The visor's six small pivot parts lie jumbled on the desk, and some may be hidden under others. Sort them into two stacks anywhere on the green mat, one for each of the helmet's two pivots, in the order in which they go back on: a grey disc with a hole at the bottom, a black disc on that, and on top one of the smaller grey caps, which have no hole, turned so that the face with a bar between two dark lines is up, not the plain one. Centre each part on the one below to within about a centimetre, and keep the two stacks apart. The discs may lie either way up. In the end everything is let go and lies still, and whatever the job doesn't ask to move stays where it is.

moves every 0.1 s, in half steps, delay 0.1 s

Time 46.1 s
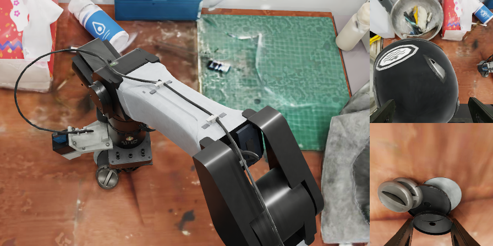C563 R499699329502600498483502598047 L428626316495588547600502507092

R510392523521516516490
R532390529515530511490
R560420531506542504490
R577442543504550504490
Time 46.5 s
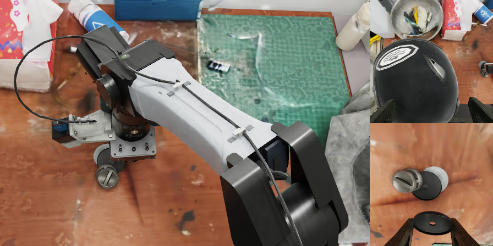C563 R501688330498600503489496599047 L428626316495588547600502507092

R582450547504552504490
R582448545506552504490
R583452543506552504490
R582454545506550502490
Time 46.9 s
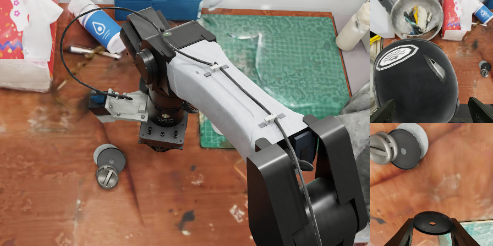C563 R516687336500600500517500598047 L428626316495588547600502507092

R585458543506550502490
R582464545506550502490
R585474541506552502490
R585482541504552500490
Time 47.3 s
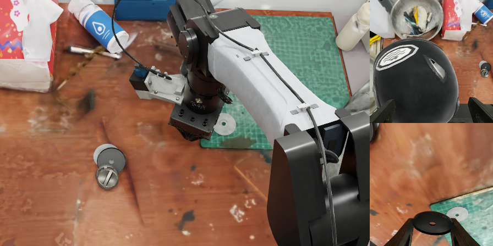C563 R528686340501600498539501592047 L428626316495588547600502507092

R575500536502550500490
R564514531502546500490
R546520522498536500490
R528526520500524500490
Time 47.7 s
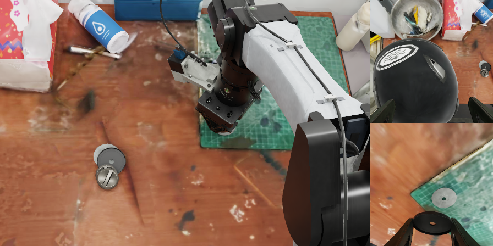C563 R540687345501600498561501579047 L428626316495588547600502507092

R517528517500514500490
R511530513500508500490
R511528507498508500490
R512524505498506500490
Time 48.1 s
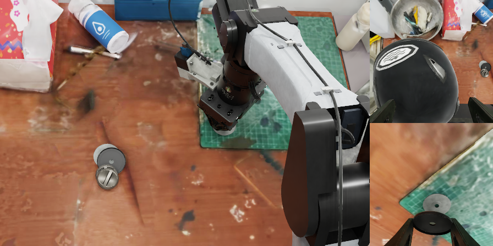C563 R540691347500600499563501577047 L428626316495588547600502507092

R512520505498506500490
R512518505
R512520505
R512520505
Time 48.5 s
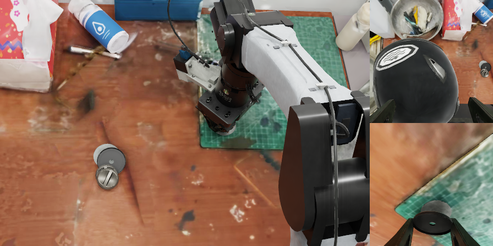C563 R540694348500600498564501577047 L428626316495588547600502507092

R512514503
R514508501
R512504501
R512504503
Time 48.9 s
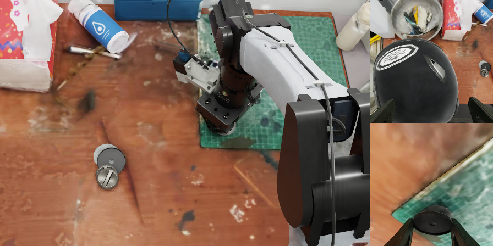C563 R540696348501600498564501577047 L428626316495588547600502507092

R512504503
R512504503
R512502503
R512502503
R512502503
R512502503
R512502503
R512502503
R508500503
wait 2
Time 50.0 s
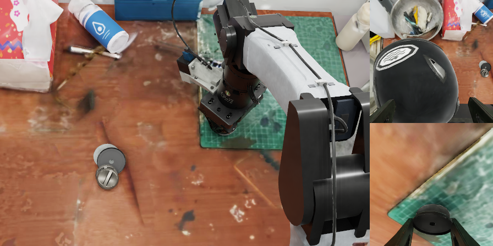C563 R541697348501600497565502576047 L428626316495588547600502507092

hold
R502500500500500500514
R502500502500500500511
R500500502500500500507
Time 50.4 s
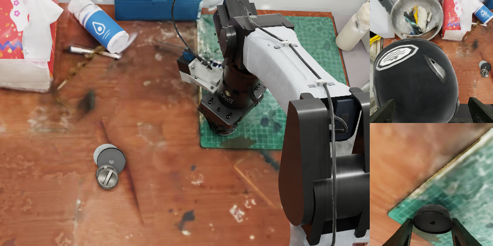C563 R541697348501600497565502576058 L428626316495588547600502507092

R500498502
R500498502
hold
R499450512516500501500
R496404520530500505500
R470384501526514506500
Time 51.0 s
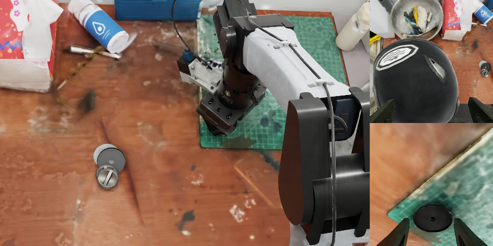C563 R541696348500600498565501576058 L428626316495588547600502507092

R446376479517526507500
R427408462507534507500
R413434461505534506500
R419446463505534506500
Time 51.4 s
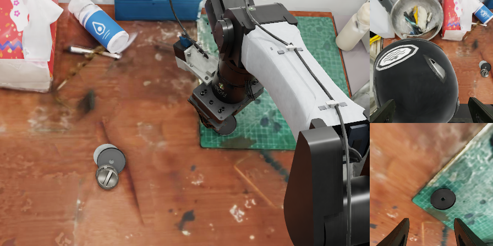C563 R533684344499600502575499566058 L428626316495588547600502507092

R423450461506534504500
R421450459506536504500
R425452458506534504500
R423454457506534504500
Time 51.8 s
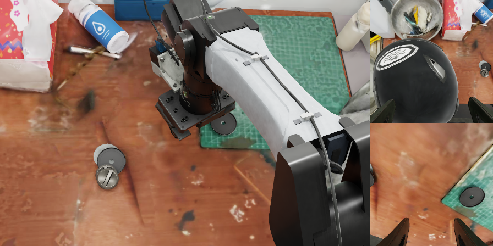C563 R522682337500600500583500556058 L428626316495588547600502507092

R423456457508536505500
R425458460508534505500
R423460457506534504500
R423462455506536502500
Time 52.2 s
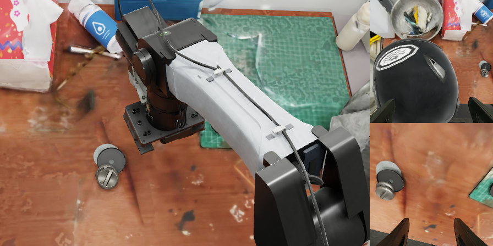C563 R510681328501600497591500541058 L428626316495588547600502507092

R423466459506534502500
R423482457506536502500
R431496462504536500500
R439506463502532500500
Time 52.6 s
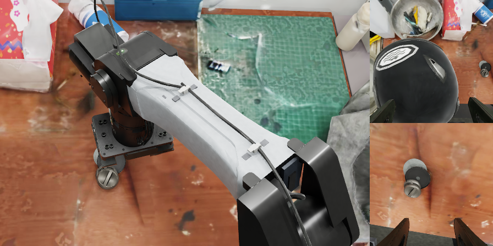C563 R500680322501600498596500528058 L428626316495588547600502507092

R454506476502526500500
R466510493504516500500
R476516504504510500500
R479520508
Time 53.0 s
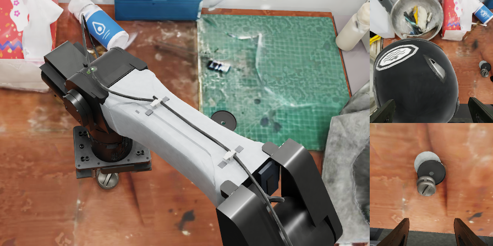C563 R494683318501600496599499515058 L428626316495588547600502507092

R484518505
R486514503
R488514499
R490516497
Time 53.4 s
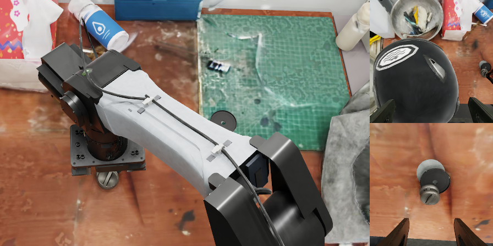C563 R492686320500600498599500513058 L428626316495588547600502507092

R492518495
R495518494
R495514494
R497508492
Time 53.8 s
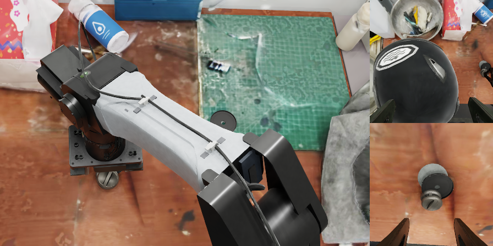C563 R492689320500600498599500513058 L428626316495588547600502507092

R497504492
R497502492
R495502494
R495502494
R497502494
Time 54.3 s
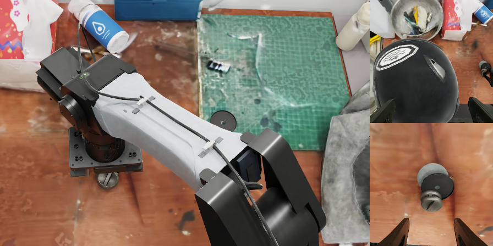C563 R491689320501600497599500514058 L428626316495588547600502507092

R496502496
R498500496
R498500496
R496500496
R496500496
R498500496
R496500496
R496500496
R498500496
R498500496
R498500496
R498500496
R496500496
R498500496
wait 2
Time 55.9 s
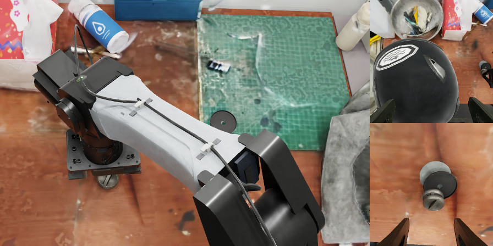C563 R491689319501600497599500514058 L428626316495588547600502507092

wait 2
R500502502502488500500
R502506504502478500500
R502510502502470500500
R504510502502464498500
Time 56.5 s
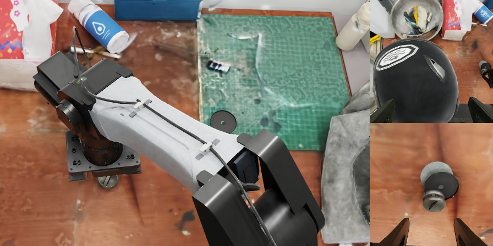C563 R491690319500600498598500519058 L428626316495588547600502507092

R504514502500472498500
R504518502500482498500
R504522502500488498500
R504520500500492498500
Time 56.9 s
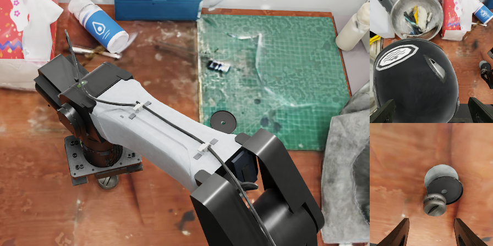C563 R491693319500600498596500529058 L428626316495588547600502507092

R504518500500494498500
R504518502
R504520500
R504516500
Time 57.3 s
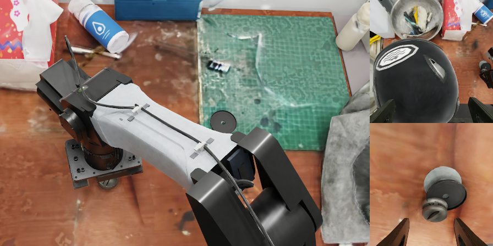C563 R491695319500600498595501530058 L428626316495588547600502507092

R504510500
R504506502
R502504502
R504504502
R504504502
R504504502
R504504502
R504504502
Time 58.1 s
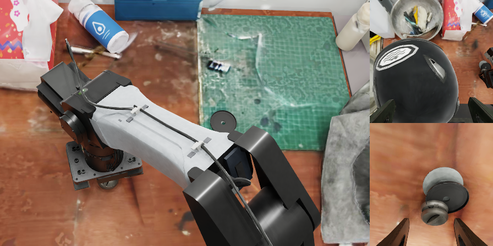C563 R491696319500600498595500531058 L428626316495588547600502507092

R502504502
R502504502
hold
hold
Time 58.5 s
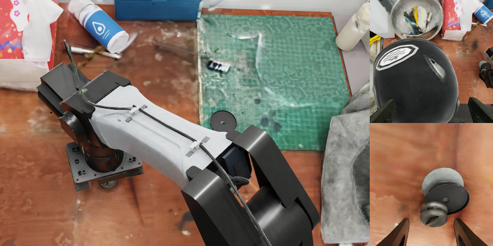C563 R491697319501600498595500532058 L428626316495588547600502507092

hold
R500500502500500500472
R500500500500500500472
R500498502500500500488
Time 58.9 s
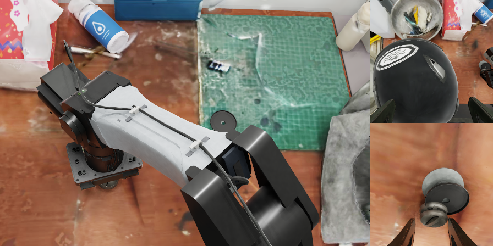C563 R491697319501600498595500532039 L428626316495588547600501507092

R500498502
hold
hold
R493452507511502511485
R487406515520502520490
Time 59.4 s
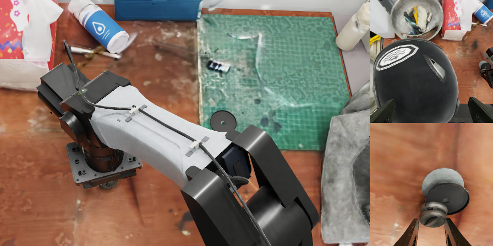C563 R491697319501600498595500532035 L428626316495588547600501507092

R512396525519500518490
R539398535515500513490
R553424537509500507490
R564446546506502502490
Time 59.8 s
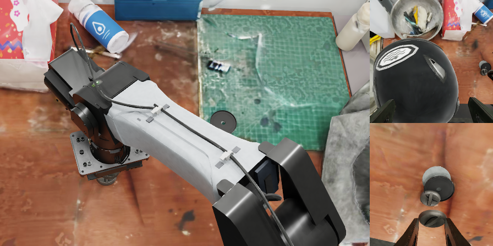C563 R495687322497600503595502532034 L428626316495588547600501507092

R568452546506500502490
R564450546508498505490
R568450546508498505490
R571452544508496505490
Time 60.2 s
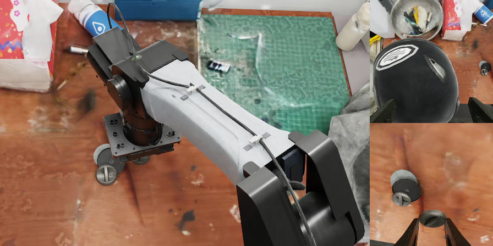C563 R507686328499600501595501531034 L428626316495588547600501507092

R569456542508496503490
R569460544508496503490
R571460544506496502490
R569462544506496502490
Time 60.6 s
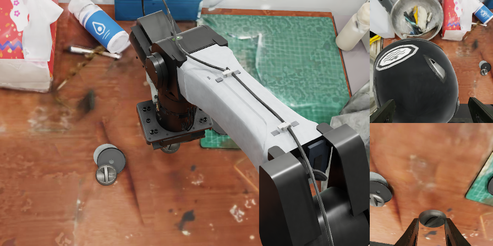C563 R519685333501600499595500531034 L428626316495588547600501507092

R570468548506496502490
R572478546504496502490
R571486542
R569506540500496502490
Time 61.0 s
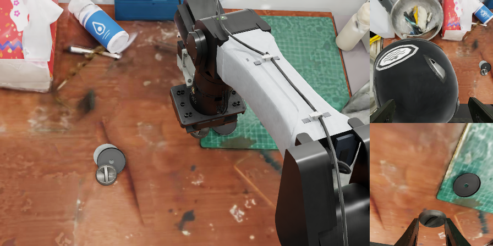C563 R531683340500600500595500530034 L428626316495588547600501507092

R561516535
R555520533498496500490
R536508529
R516510527
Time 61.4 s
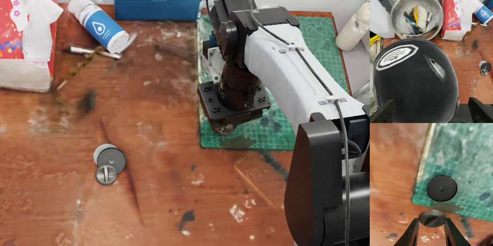C563 R540688342501600495595500531034 L428626316495588547600501507092

R504512528506498502490
R502514524506500502490
R502514520
R503510516
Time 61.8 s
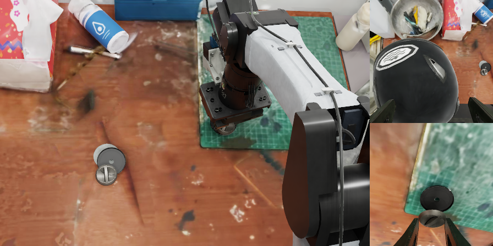C563 R541692345501600497594500533034 L428626316495588547600501507092

R505512512
R505514510
R505514506
R505514506
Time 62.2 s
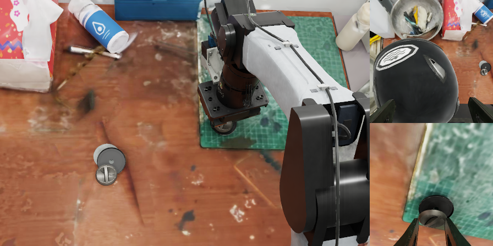C563 R540694347501600498594500533034 L428626316495588547600501507092

R506510502
R506506501
R506502499
R506502501
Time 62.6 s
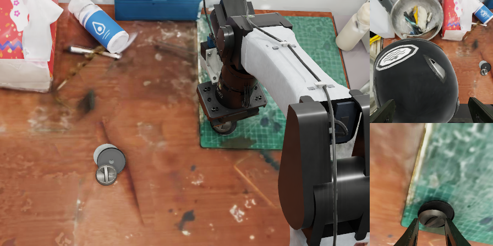C563 R540695348501600498594500533034 L428626316495588547600501507092

R506502501
R506502501
R506502501
R506502501
R506500499
R504500498
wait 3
R500498500500500502521
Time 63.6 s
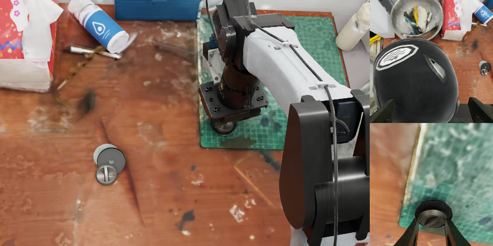C563 R541696348501600498595500533034 L428626316495588547600501507092

R500498500500500502521
R500498500500500502514
hold
hold
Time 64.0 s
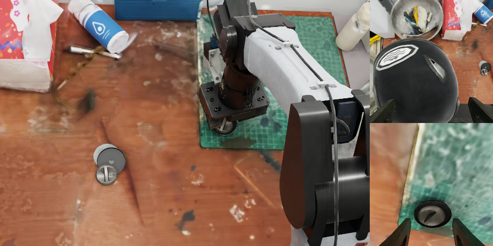C563 R541696348501600498595500532054 L428626316495588547600501507092

hold
R497452508514500503500
R496406518528500506500
R474394504526498506500
R451394488520498506500
R444420477510498505500
R426444472506496504500
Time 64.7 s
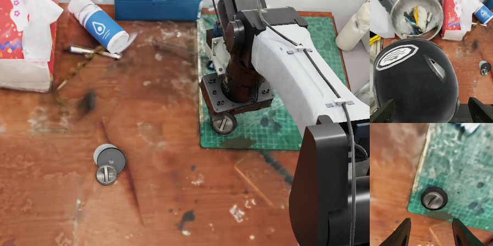C563 R539685347500600505594499533054 L428626316495588547600501507092

R418446471506498504500
R420446471508500505500
R416446471508502505500
R416448469507502507500
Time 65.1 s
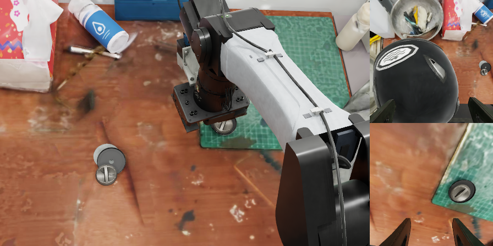C563 R528684340500600501593500537054 L428626316495588547600501507092

R420450469507502507500
R418454467507502507500
R415454465507504507500
R417456465507504507500
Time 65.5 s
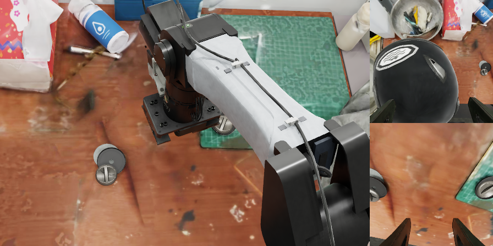C563 R517683334501600499592499539054 L428626316495588547600501507092

R415460465506504504500
R415466463504504504500
R419474465504504504500
R421494461502502502500
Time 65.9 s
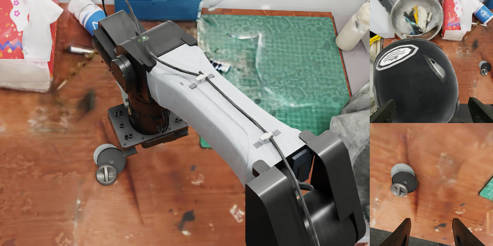C563 R505680327501600500591499541054 L428626316495588547600501507092

R427508462
R431512464498504500500
R448504478
R462508495
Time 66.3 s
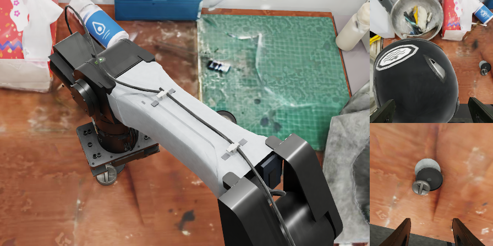C563 R495683320503600497591498542054 L428626316495588547600501507092

R472512504502504504500
R473518506
R478518502
R480516500
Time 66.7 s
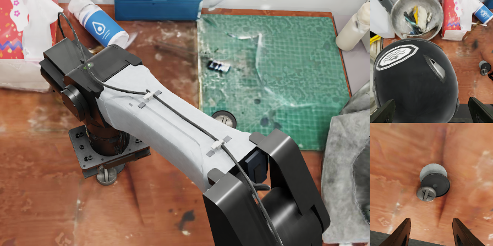C563 R493686321503600498591499541054 L428626316495588547600501507092

R482514496
R484516495
R487518493
R487520493
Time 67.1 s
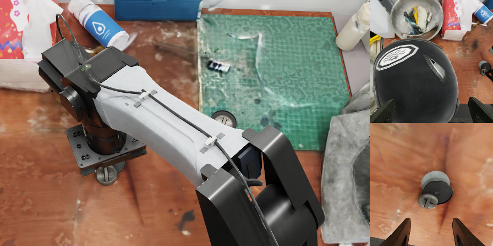C563 R492689323501600499591499541054 L428626316495588547600501507092

R489514491
R489508489
R491504489
R489502489
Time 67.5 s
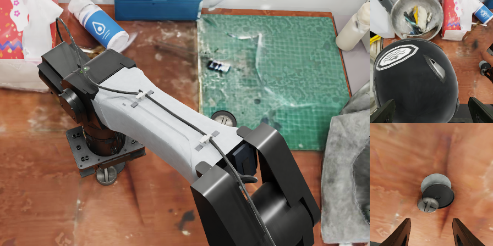C563 R492690323502600499591499541054 L428626316495588547600501507092

R489502489
R489502491
R489502489
R489502489
R489502489
R489502489
R489502489
R491502491
R493502493
R496502498
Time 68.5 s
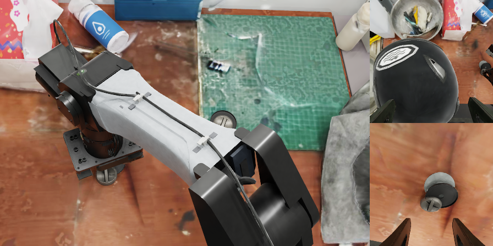C563 R491690322501600498591499540054 L428626316495588547600501507092

hold
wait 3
R498502498502514500500
R498504498502528500500
R502504496500540500500
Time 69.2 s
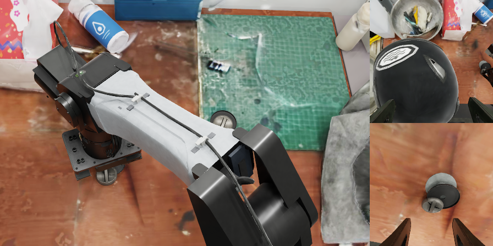C563 R490691322501600498593500538054 L428626316495588547600501507092

R502502498500544498500
R502502498500548500500
R502504500500548500500
R502504498500550500500
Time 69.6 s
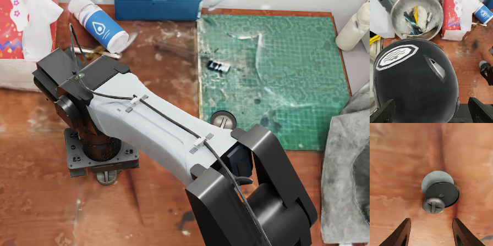C563 R490692321501600498599499514054 L428626316495588547600501507092

R502504498500550498500
R502512498500536498500
R502518498500522500500
R504522498500512498500
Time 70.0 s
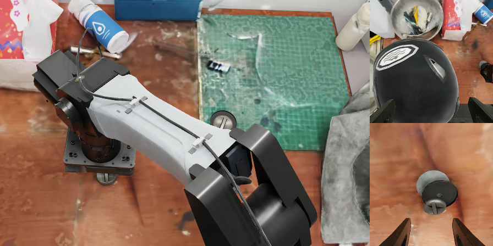C563 R490693321500600498600500496054 L428626316495588547600501507092

R504518496498506498500
R504516498
R502516500
R504516500
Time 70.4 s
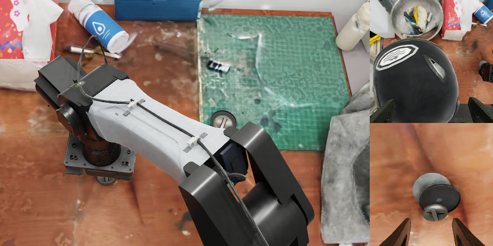C563 R490696321500600498600499493054 L428626316495588547600501507092

R504512498
R504506498
hold
hold
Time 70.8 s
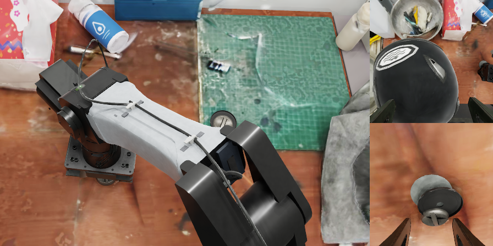C563 R490698321501600498600499493054 L428626316495588547600501507092

hold
R502500500502500498476
R502500500502500498476
R502500500500500498489
hold
